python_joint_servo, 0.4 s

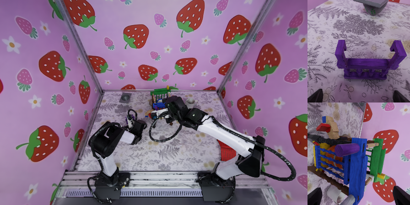R joints 50 86 83 -34 21 -72, 330 -12 292, 76 32 -57, 54 18 82, 93. L joints -29 103 32 25 -47 -34, 364 238 34, 77 39 -50, 44 -90 -3, 91. Camera -124 55 882, 64 0 -77, 0 -100 -1
right.servo_j([0.872, 1.507, 1.447, -0.599, 0.374, -1.254])
right.gripper.move(0.093)
left.servo_j([-0.499, 1.792, 0.565, 0.435, -0.826, -0.593])
left.gripper.move(0.091)

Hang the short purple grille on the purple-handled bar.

right.gripper.move(0.094)
left.servo_j([-0.448, 1.838, 0.617, 0.485, -0.767, -0.546])
